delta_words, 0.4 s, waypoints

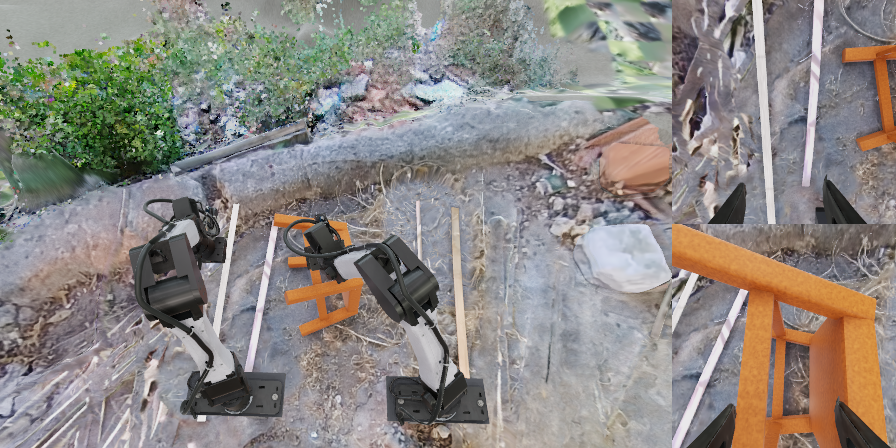R -62 1029 527, -20 79 57, 97 6 25, 67. L -363 998 501, -1 97 24, 100 2 -3, 51. Camera 1330, -2 86 52, 100 2 0

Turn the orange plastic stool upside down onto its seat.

R left 14 down 5 away 9 tipaway 2 tipleft 1 close 1 L left 2 down 4 away 1 tipright 1 close 1
